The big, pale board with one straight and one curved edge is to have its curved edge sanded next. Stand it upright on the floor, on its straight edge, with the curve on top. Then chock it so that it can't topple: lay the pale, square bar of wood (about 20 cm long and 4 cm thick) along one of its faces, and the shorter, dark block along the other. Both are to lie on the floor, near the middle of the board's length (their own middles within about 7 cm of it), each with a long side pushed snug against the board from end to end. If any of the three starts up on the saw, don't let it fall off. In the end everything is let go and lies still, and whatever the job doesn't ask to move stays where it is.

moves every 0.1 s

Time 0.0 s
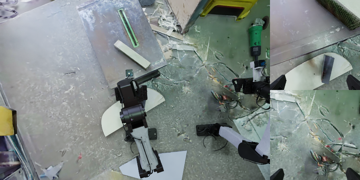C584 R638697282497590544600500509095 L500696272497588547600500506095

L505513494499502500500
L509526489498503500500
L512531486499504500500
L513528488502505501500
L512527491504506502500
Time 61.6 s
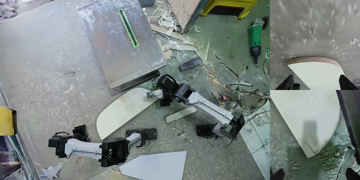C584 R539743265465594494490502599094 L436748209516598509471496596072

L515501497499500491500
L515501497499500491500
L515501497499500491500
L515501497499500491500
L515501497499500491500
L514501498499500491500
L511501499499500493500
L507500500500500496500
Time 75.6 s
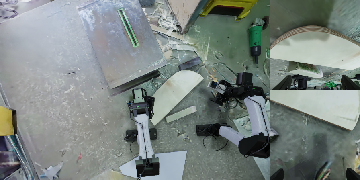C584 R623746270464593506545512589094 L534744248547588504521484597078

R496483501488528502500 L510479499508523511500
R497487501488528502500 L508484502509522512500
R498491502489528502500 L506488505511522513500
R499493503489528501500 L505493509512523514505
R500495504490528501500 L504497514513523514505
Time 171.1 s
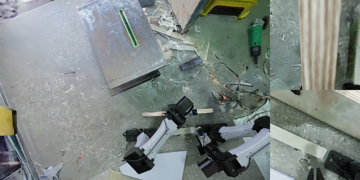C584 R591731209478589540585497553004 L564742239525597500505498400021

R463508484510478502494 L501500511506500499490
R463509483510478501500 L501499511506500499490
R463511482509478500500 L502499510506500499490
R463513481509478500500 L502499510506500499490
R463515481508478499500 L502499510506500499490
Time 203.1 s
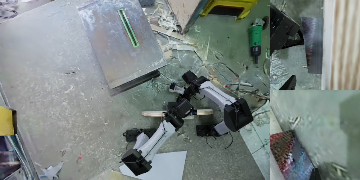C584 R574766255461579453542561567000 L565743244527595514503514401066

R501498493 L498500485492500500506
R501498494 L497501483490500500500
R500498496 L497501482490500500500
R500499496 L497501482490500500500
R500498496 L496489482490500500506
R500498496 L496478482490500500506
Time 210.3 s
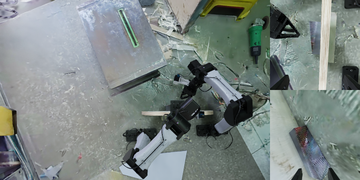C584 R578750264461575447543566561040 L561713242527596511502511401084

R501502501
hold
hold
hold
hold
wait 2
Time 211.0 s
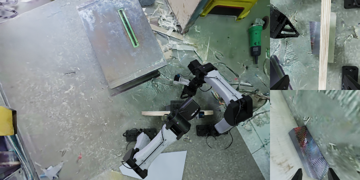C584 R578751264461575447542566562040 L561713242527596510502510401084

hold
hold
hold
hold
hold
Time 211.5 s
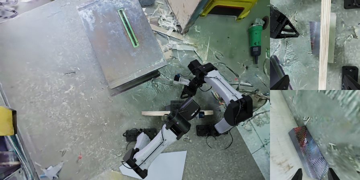C584 R578751264461575447542566562040 L561713242527596510502510401084

hold
hold
hold
hold
hold
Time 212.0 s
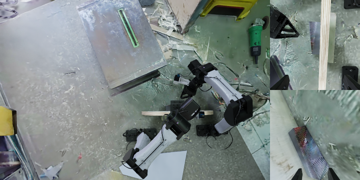C584 R578751264461575447542566562040 L561713242527596510502510401084

hold
hold
hold
hold
hold
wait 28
done
